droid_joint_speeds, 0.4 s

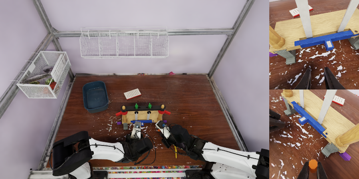R joints 50 62 19 6 7 -4, 217 -87 79, 61 51 -60, 71 -69 14, 12. L joints -70 89 34 2 -49 -41, 221 48 63, 83 -13 -55, -18 -98 -5, 26. Camera -121 63 886, 63 -1 -78, -1 -100 0

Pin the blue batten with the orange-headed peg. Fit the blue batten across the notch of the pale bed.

[0.37, 0.35, 0.05, 0.47, 0.74, 0.43, 1.00, 0.00, 0.10, -0.34, 0.60, 0.03, 0.18, 0.70]
